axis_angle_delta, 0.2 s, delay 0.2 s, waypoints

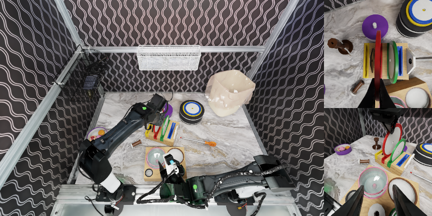R 111 50 170, 84 42 -34, 44 -90 -1, 52. L 333 98 202, 49 -10 -86, -28 -96 -5, 6. Camera -130 56 870, 63 1 -77, 1 -100 -1

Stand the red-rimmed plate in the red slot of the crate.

right rotation: -0.34 0.75 0.57 0.1; gripper: 5.4
left position: 0.0 0.0 -0.6; rotation: 0.31 0.92 0.23 0.2; gripper: 0.0
